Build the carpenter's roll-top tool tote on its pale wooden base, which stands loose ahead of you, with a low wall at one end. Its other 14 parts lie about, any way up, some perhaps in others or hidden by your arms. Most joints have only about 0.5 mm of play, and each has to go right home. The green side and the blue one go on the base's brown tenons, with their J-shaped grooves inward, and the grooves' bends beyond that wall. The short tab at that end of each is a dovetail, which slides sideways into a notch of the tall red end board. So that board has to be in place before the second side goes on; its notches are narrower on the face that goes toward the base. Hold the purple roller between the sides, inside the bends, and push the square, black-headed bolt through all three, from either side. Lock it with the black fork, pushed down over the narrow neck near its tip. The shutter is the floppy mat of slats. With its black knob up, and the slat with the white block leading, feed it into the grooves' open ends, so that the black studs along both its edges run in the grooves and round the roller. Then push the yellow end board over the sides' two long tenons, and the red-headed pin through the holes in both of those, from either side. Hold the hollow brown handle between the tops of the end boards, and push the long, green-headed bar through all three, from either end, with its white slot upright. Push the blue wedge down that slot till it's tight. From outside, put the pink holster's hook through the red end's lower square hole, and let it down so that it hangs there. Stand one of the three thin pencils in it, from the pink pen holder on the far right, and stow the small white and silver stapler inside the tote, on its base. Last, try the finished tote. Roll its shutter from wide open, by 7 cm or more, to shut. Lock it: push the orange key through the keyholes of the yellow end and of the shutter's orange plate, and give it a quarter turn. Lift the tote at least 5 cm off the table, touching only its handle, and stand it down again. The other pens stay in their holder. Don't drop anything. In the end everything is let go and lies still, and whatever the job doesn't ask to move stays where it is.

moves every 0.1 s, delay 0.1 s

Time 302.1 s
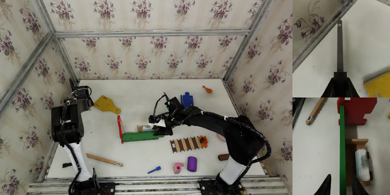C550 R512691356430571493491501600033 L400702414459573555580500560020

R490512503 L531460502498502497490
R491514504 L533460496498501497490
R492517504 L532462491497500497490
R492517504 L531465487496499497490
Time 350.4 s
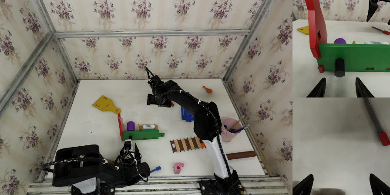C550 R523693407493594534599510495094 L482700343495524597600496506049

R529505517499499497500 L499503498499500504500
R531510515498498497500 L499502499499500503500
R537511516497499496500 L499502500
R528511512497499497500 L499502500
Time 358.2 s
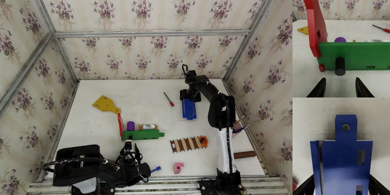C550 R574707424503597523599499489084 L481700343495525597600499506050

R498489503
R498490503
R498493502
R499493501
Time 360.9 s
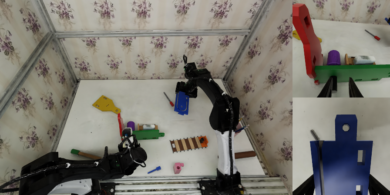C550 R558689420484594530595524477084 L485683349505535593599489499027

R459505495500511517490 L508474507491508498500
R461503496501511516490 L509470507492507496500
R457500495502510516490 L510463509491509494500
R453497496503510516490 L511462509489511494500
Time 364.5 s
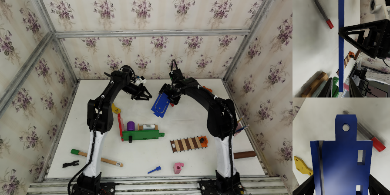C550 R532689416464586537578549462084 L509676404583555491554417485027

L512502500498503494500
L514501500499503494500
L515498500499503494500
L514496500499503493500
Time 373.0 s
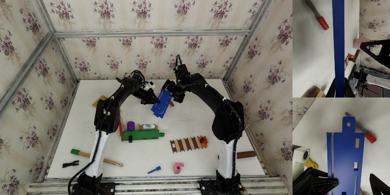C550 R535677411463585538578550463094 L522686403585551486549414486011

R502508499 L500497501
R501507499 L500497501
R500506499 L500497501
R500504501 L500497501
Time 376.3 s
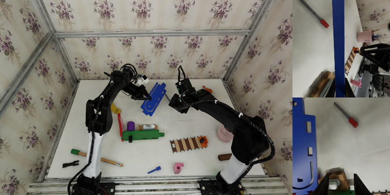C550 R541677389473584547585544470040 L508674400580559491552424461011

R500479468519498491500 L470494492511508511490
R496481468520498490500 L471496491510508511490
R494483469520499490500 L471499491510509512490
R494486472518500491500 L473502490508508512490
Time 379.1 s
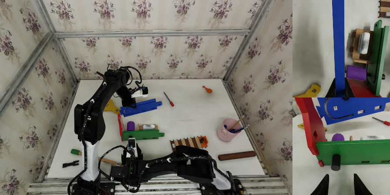C550 R484698342494533594600503505040 L488678388538593500516494401011

R491499505507500497500 L500537497504512512490
R494500506506500497500 L499537497503511512490
R497499505505500497500 L497531498502508510490
R498501504505501496500 L495528499501505508490
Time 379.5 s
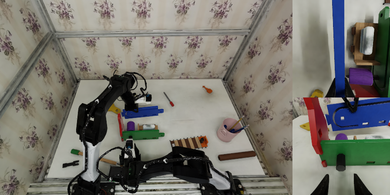C550 R481699343493530595600504507040 L490686387532595501505499400011

R501503505504501496500 L493527498500502507490
R502505506504501496500 L492527497499501507490
R502502506504501496500 L492522496499501506490
R503501505503501496500 L493519497499501506490
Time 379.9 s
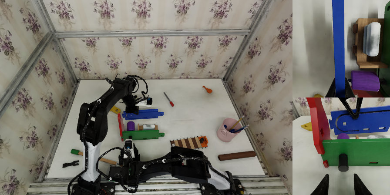C550 R480699343492529595600504507040 L490691387531595501504500400011

R505502503503501495500 L494518496499501506490
R505503502503501495500 L493519496498501506490
R505503502503501495500 L493521495498501506490
R506503502503501495500 L493520494497500506490
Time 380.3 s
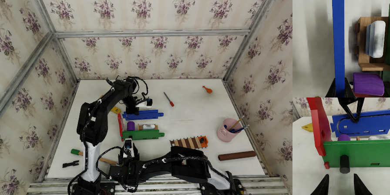C550 R480699344492529595600504507040 L490693387531595502503502400011

R506503502503501495500 L493518494497500506490
R504502502502501496500 L493515494497500506490
R502500501 L493514494497500506490
L492514493497500506490
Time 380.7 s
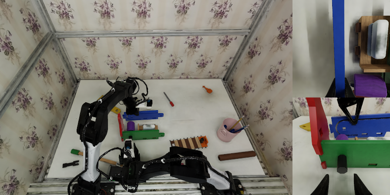C550 R481700344494527596600500506040 L490694388531595503503502400011

R500498500 L492514493496500506490
R500498500 L493512494497500505490
L495508496497500504490
R499498500 L497508496497500503490
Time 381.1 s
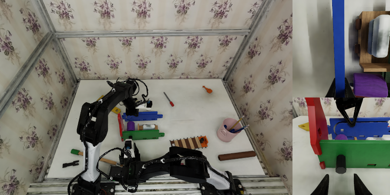C550 R482700344495527596600499506040 L489696387528596502503502400011

R499498500 L498506496497500502490
R498498500 L499506497
R498498500 L499505498
R498498500 L500505499
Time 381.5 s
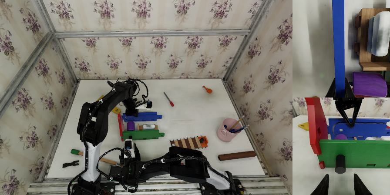C550 R482700344495527596600498506040 L488696386526596502503501400011

R498498500 L500505500
R498498500 L500504500
L500502501
hold
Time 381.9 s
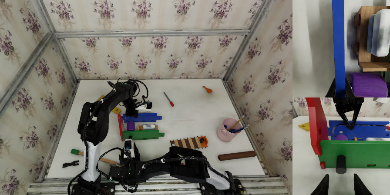C550 R481700344495527596600499506040 L488697386526597500503499400011

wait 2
R500501505
R500503510500500501500
R499504514
R499506514
R500509511
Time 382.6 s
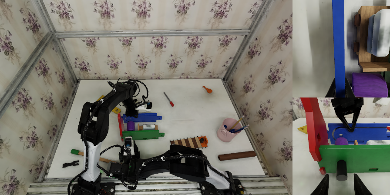C550 R481699348496526597600501504040 L488697386526597500503499400011

R500511509
R499511505498498499500
R499512505498498499500
R499513505497498499500
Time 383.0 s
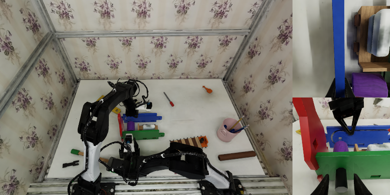C550 R481699351496525597600502503040 L488697386526597500503499400011

R499514505497497498500
R499514503497497498500
R500514500498497498500
R500513498498497498500
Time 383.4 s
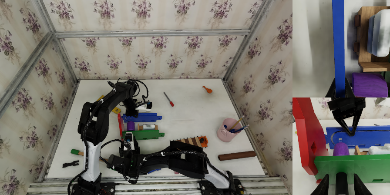C550 R481699353496525597600502503040 L488697386526597500503500400011

R500513497498498498500
R500513497497498498500
R500511497498498498500
R500508497498498499468
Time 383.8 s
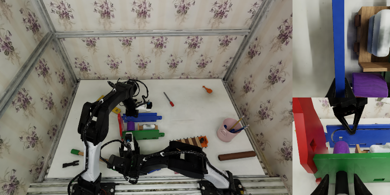C550 R481701353495526596600501505040 L488697386526597500503500400011

R500504498499499500468
R498501499500500500484
R499500499500500500489
R499500499500500500489
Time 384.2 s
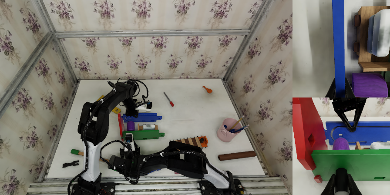C550 R481702353495527596600501505020 L488697386526597500503500400011

R499500500500500500489
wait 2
R499500499501500500490
R499500499503500500490
R499501499504501500490
R499501499505501500490
R499500499505501500490
R499501499505500500490
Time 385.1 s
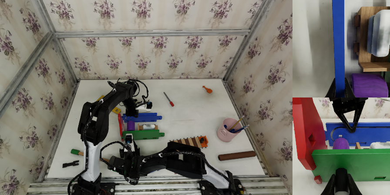C550 R481702353496523597600500504020 L488697386526597500503500400011

R499501499505500501490
R500501499505500501490
R500501499505500501490
R500501500505500501490
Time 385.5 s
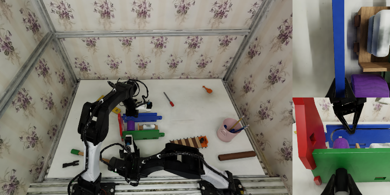C550 R481703353497518598600500503020 L488697386526597500503500400011

R500501500505501501490
R499501500505501501490
R500501500504500500490
hold
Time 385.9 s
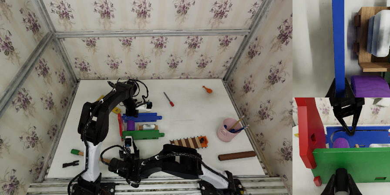C550 R481703353498512599600500502020 L488697386526597500503500400011

hold
hold
hold
hold
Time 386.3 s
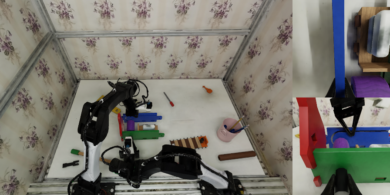C550 R481703353497511599600500502020 L488697386526597500503500400011

hold
hold
hold
hold
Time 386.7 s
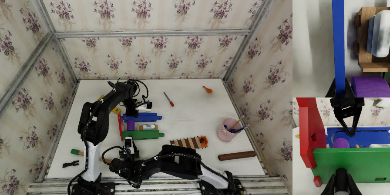C550 R481703353497511599600501503020 L488697386526597500503500400011

L501500499
L501500497501501500490
L501501497
L501503496
L501503496
L501502496
L501500496
L501500496
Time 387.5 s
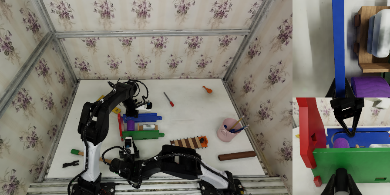C550 R481703353497511599600501503020 L488698386526597500503499400011

L501500496
L501500496
L501499497
L500498498
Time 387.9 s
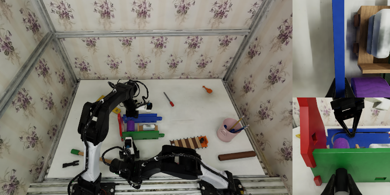C550 R481703353497511599600501503020 L488698385526597500502499400011

L500498498
L500498498
L500498498
L500499499
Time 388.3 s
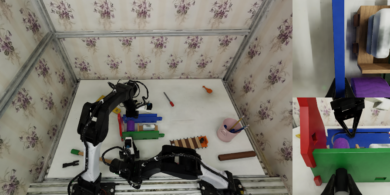C550 R481703353497511599600501503020 L489698385526597501502500400011

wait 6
L500496501501500500490
L501494501
L501492501
L500490501
L500490502
L500490503
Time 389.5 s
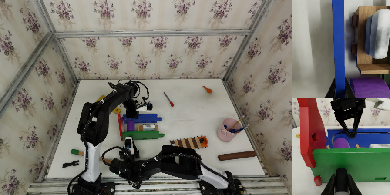C550 R481703353497511599600501503020 L489698385526597500502499400011

L501490504
L501490505
L501492505
L501494505
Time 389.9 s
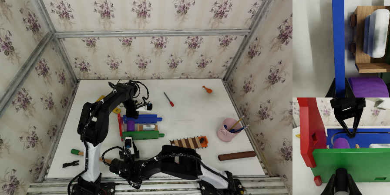C550 R481703353497511599600501503020 L489698384525597499502499400011

L501496505
L500499503
L500501503
L500502503
L500502502
L500502502
L500502502
L500502502
L500502502
L500502502
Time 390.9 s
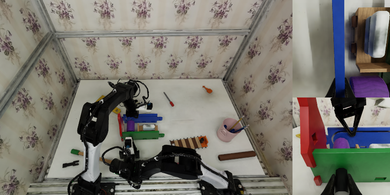C550 R481703353497511599600500503020 L489697385526597500502500400011

L499502501
L499502500
L499502499
hold
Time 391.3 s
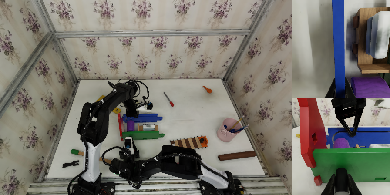C550 R481703353497511599600500503020 L489698385526597501502500400011

hold
hold
hold
L500499497
L500499494
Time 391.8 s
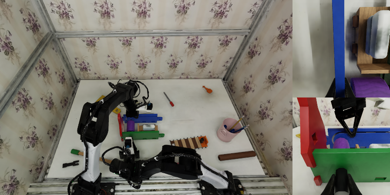C550 R481703353497511599600500503020 L489698385526597501502500400011

L500499494
L500500494
L500501494499500500490
L500502492
